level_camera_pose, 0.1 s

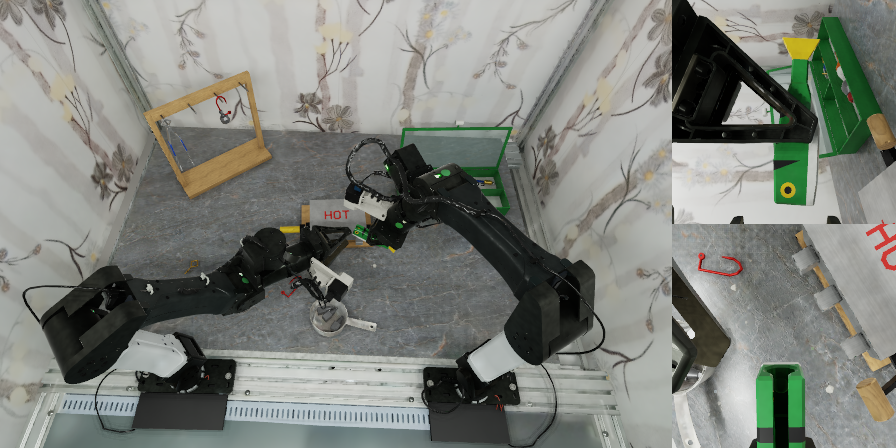R 90 714 408, -44 90 8, 43 14 89, 17. L 26 702 399, 85 15 50, -12 99 -9, 36. Camera 903, 1 85 53, 100 -1 0
R523678352456590508543514589017 L506675350585515550488599491036

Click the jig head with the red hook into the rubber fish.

R523678352456590508543514589000 L500676355578514561498598481042
